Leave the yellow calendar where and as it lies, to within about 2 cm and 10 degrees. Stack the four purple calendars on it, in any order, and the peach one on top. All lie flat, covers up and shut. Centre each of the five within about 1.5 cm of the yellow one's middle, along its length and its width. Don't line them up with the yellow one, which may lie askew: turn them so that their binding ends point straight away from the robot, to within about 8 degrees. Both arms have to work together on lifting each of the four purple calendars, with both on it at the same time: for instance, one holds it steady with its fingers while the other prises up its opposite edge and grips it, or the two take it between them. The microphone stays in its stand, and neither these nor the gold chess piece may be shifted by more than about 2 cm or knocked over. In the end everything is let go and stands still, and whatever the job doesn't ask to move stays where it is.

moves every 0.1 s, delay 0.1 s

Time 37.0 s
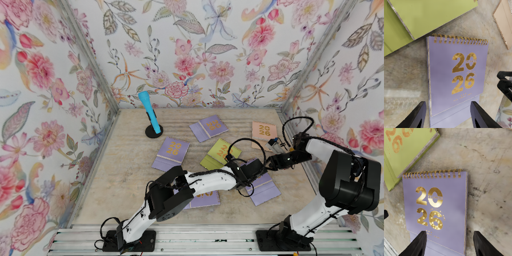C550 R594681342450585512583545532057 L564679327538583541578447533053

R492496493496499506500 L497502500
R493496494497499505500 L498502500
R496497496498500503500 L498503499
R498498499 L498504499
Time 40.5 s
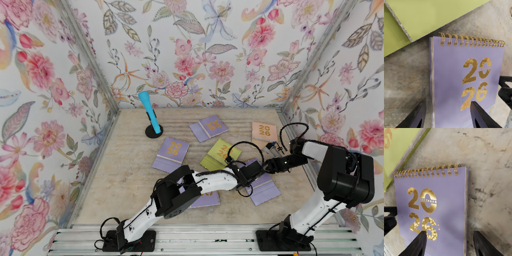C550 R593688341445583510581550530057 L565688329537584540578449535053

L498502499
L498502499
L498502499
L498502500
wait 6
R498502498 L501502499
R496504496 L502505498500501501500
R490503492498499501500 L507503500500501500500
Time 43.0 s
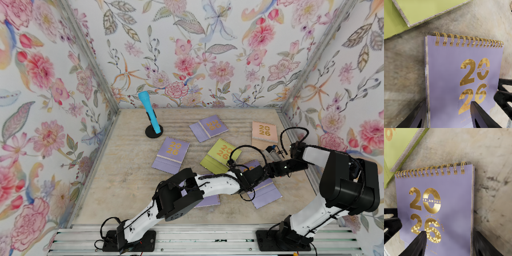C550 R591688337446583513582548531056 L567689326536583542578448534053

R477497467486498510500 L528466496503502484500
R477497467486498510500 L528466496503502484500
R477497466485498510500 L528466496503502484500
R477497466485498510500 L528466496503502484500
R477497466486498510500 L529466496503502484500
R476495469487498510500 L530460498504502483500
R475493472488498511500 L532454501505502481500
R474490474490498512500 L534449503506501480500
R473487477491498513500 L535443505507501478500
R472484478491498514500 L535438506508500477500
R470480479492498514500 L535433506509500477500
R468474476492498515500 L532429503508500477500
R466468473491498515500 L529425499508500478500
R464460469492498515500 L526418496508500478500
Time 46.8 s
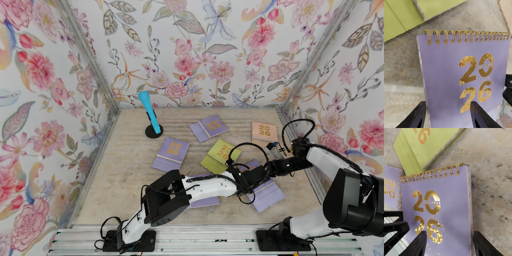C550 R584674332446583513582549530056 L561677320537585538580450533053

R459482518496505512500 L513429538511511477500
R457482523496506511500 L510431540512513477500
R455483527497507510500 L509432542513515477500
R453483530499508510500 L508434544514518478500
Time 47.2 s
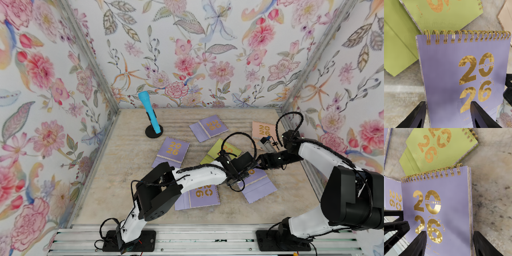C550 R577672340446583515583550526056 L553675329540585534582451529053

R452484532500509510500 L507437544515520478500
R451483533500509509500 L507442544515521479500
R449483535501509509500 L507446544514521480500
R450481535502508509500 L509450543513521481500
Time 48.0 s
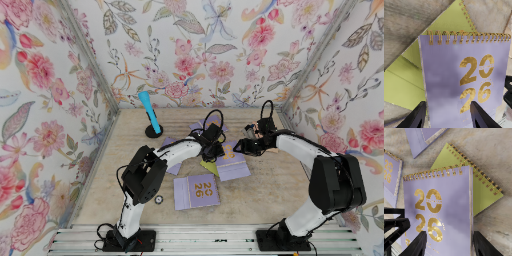C550 R559671359449582525586551508056 L533675354546585525585450513053

R455484527506502509500 L520465527510518483500
R458487523507500509500 L525468523511517483500
R460489521507498509500 L529469522512515482500
R465492512506496509500 L532473513510513483500
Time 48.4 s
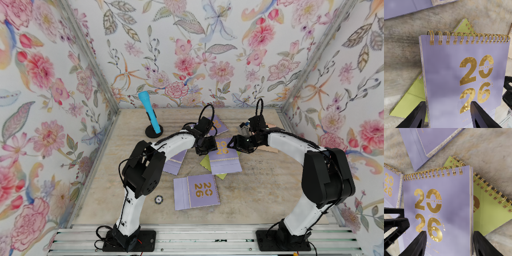C550 R553674365451583528586551501056 L527677361548585521586449507053

R470495505505495509500 L533476506508511484500
R472490503505494509500 L535472504509510483500
R473488502506494509500 L536470503509510483500
R472485503506493508500 L536469504509510483500
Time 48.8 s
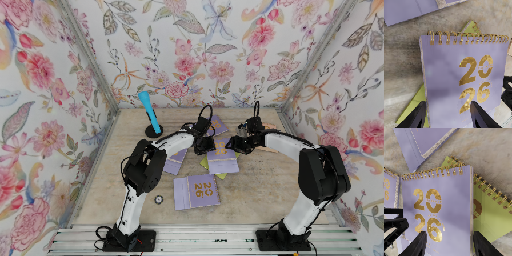C550 R552677366452583528586551499056 L525680363548585520586450506053

R472484503506493508500 L536467504509510483500
R472483504506493508500 L536467504508510483500
R472483504506493509500 L536467504508509483500
R472483504506493509500 L536467504508509484500
R472483504506493509500 L536467504508509484500
R476483506507495508500 L537464506509509484500
R481483508507496507500 L538462509509510484500
R485486510507497507500 L540463512510509484500
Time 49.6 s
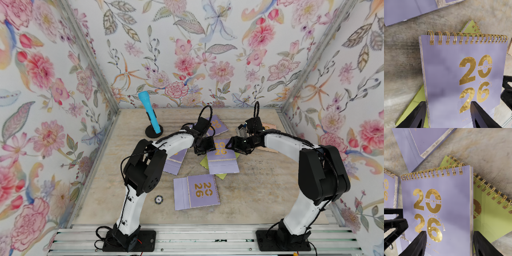C550 R552677366452583528586550498056 L526680363549585520586449505053

R488489511508498506500 L542465515511509484500
R484492510508495506500 L540472511510506485500
R481495508508492506500 L538479507509504486500
R477496507508491507500 L539480504509504486500
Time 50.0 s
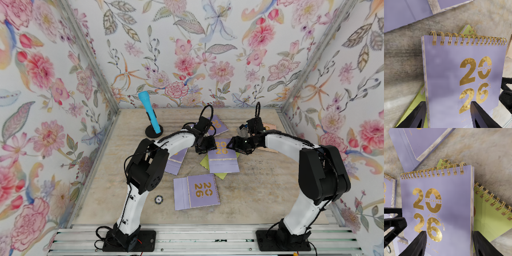C550 R554679367453583530587550497056 L527681365550584521586449504053

R475498505508491508500 L540481501509505485500
R475498503507491508500 L538484499508506486500
R476497503506492507500 L537485499507506487500
R476491505507492508500 L536480501508506487500
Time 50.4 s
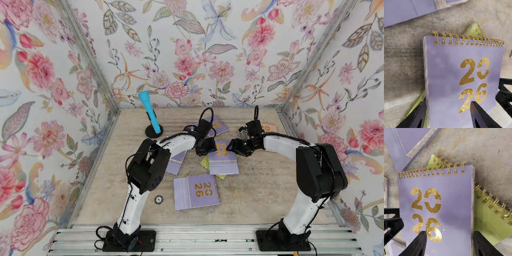C550 R554683366454584528587549497056 L528684364549584522586449506053

R476487506507492508500 L536476501508507487500
R475486506507492508500 L536476501508507487500
R475486506507492508500 L536476501508507487500
R475486506507492508500 L536475501508507487500
R476486506507492508500 L536475501508507487500
R476486506507492508500 L536476501508507487500
R475486506507492508500 L536476501508507487500
R483488507507493505500 L527473504509504489500
R491490508507495503500 L518471508510502491500
R497489507507495502500 L507470510510500494500
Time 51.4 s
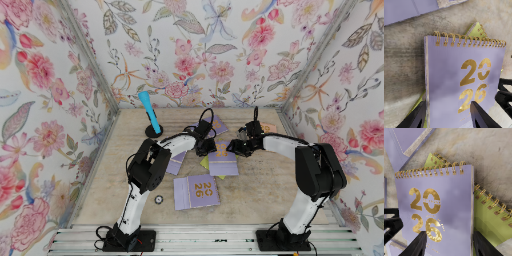C550 R554684366454584528587549497056 L528685364549584522586449506053

R504488505506496501500 L496469512510498496500
R507479509508496501500 L493467510509499496500
R508470513510497502500 L491465508509500495500
R500462514509499500500 L490449510508502495500
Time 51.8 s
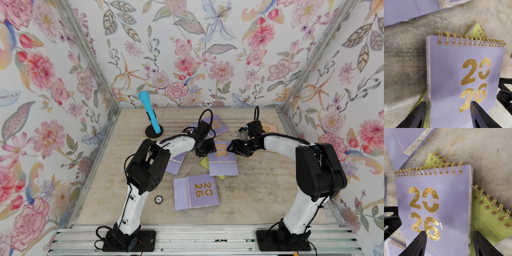C550 R556684366453584528587549499056 L527685364550583524585448506053

R491454515508501498500 L488436511508503494500
R475460517504503498500 L473439514508504495500
R463473515499505497500 L459448514508504496500
R450486513495508497500 L444461518511505496500
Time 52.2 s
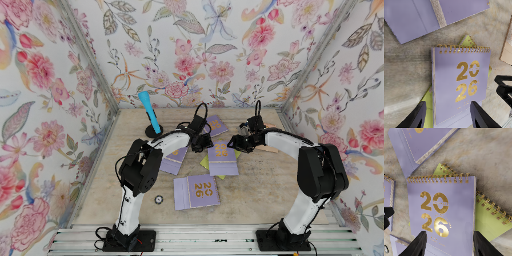C550 R553677369454584529588548499056 L521675368552581527584446504053

R444497512493511496500 L434475519513506496500
R436503510494514497500 L429484516517507497500
R430500509496516497500 L429482517521509496500
R423495510501518500495 L431477514527510496505
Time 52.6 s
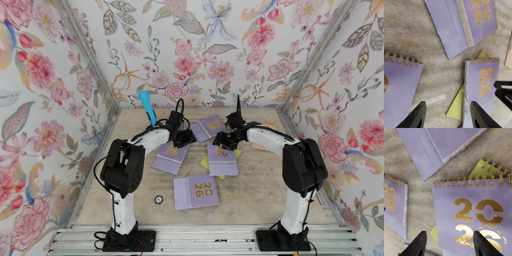C550 R533677370458588524589545490056 L496675372552580531584445502053

R419492510504519502495 L433472514531511497505
R421495505505519504500 L439479508533511499500
R424498503506519505500 L444486506533510500500
R434501501506518506500 L455500502529510501500
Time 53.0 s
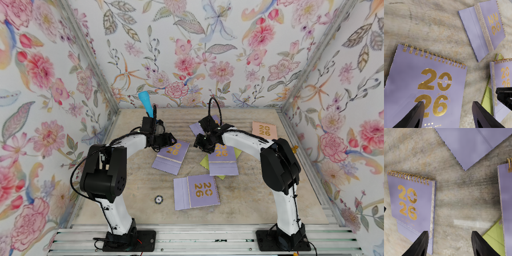C550 R506679367461588526587544480052 L471678373553573543583445491058

R441501500507517506500 L462509502526509502500
R459495503507514506500 L473501507523507503500
R473488506507511506500 L481492510520505503500
R485484512507508505500 L492486513516504502500
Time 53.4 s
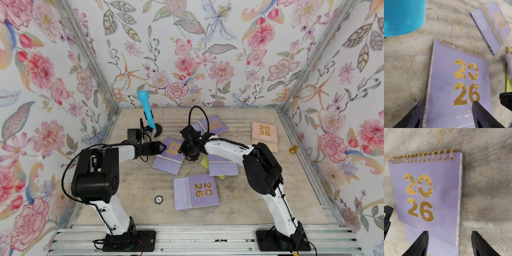C550 R490685361463588529584546470052 L458684370554566552583449478058

R490483515507506504500 L499485511512504501500
R492483515508504504500 L501487508509504500500
R492485514507503503500 L501488506507503500500
R493487513507502503500 L502489505506503499500
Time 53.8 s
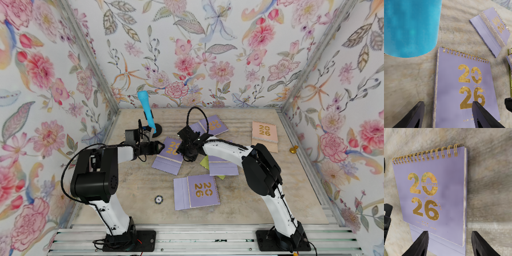C550 R488684361463587531582547467052 L456684372554563556584452474058

R493487512507502503500 L501490504506503499500
R494488511506502502500 L501491504505502499500
R495490509505501502500 L500493503504501500500
R497493506503501501500 L500495501
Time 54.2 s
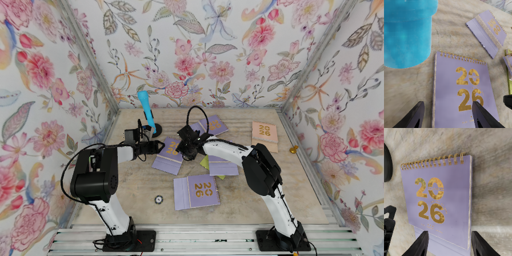C550 R487682364462585536581550468052 L457682373555560558583452470058

R499498502 L500497500
L500497500
L500497500
L500496501
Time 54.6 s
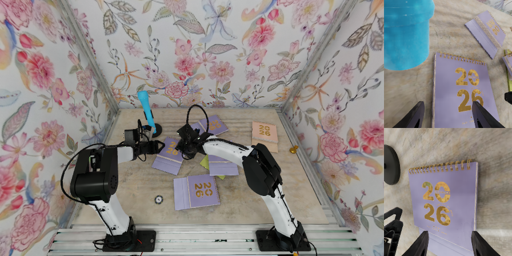C550 R487680365462584538580551468052 L457682373556560558583453469058

L500497500
L500497500
R500501498 L500497501
R500501498 L500498501
R501502498
R501501498
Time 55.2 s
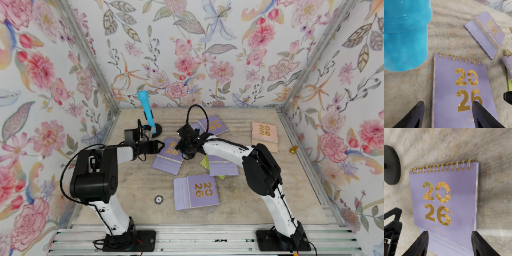C550 R487680365462584538580551468052 L457681373555559558583453469058

R501501498
R501501498
R501501498
R501501498
R500501499
hold
L495494496502498502500
L491489492505496504500
L489489485508494506500
L486492482510492506500
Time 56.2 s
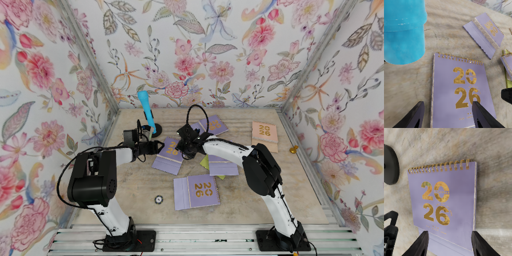C550 R487680365462584538580551468052 L456679371554559561584455469058

L481495483511491507500
L476494486513490508500
L471489492516488510500
L468485495519488511500
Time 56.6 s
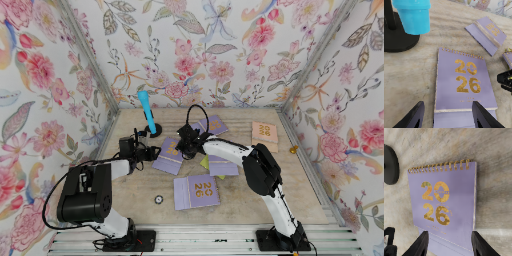C550 R487680365462584538580551468052 L452677363545555570589463471058

L465481502521487512500
L462479506522487513500
L462482514521487513500
L463485518519488513500
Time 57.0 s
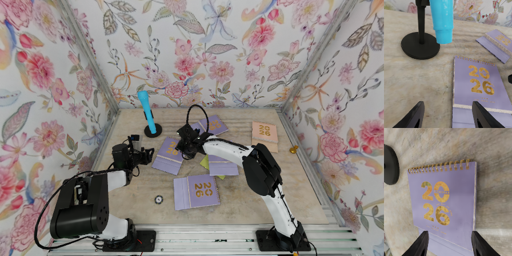C550 R487680365462584538580551468052 L443673362531545584595477477058

L465481529519489513500
L467480536519489512500
L475482542517491511500
L481480546517492510500
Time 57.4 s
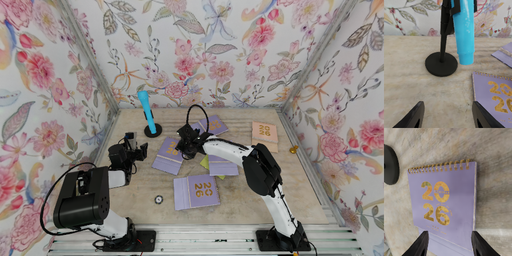C550 R487680365462584538580551468052 L434669369519533593598490484058

L487487545511494507500
L490496542506495505500
L496502538502497503500
L498506534
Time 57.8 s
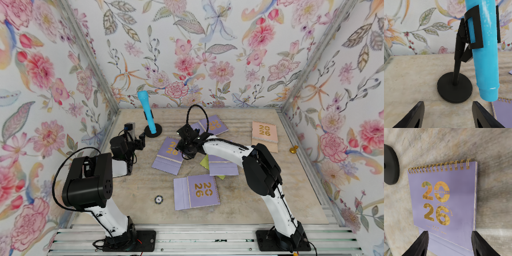C550 R487680365462584538580551468052 L430664383512523597599497488058

L499509524
L498511515499499501500
L498515507
L499516504497499501500
